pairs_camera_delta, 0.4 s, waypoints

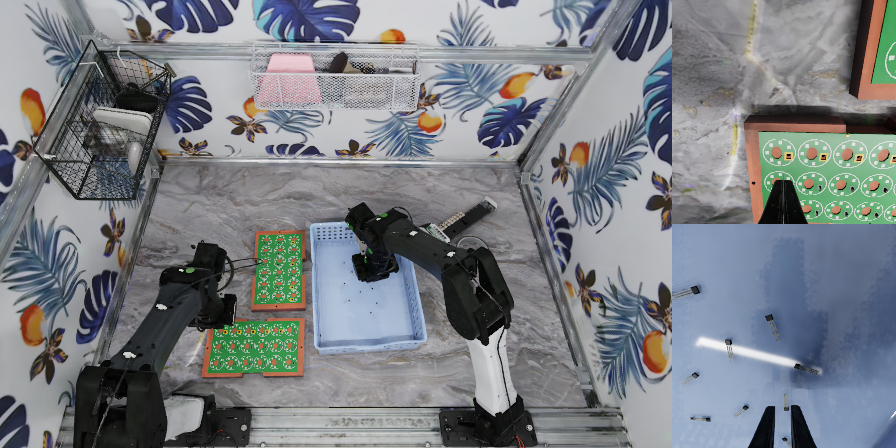R 90 139 1043, -5 55 83, 97 -19 18, 12. L -267 221 928, -5 48 88, 100 0 5, 2. Camera 981, 2 -55 -84

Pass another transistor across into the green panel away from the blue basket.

R: position x=+0 y=+8 z=+4 rotation rx=+0.3 ry=+0.7 rz=-0.7 grip=-1 | L: position x=+1 y=+14 z=+8 rotation rx=-1.4 ry=+0.5 rz=-0.6 grip=-2
